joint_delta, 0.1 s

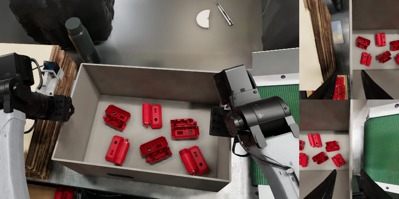R joints 17 106 113 -79 8 21, 393 -135 239, 33 -4 -94, -9 -100 1, 57. L joints 14 117 128 -83 7 18, 435 319 235, 32 -3 -95, -10 -100 0, 58. Camera 161 -5 849, 44 11 -89, 4 -99 -10

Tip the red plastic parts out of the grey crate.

R472583516489459479484 L478601566456468481483
